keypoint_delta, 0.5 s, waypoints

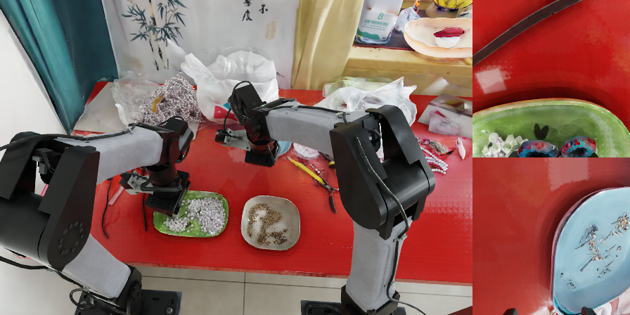R 73 639 501, 13 89 44, 20 -46 86, 42. L -148 676 356, 0 100 -1, 27 1 96, 41. Camera 699, 0 80 60, 100 0 0

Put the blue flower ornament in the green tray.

R519490483480500488497523465 L500491501505500512497500489
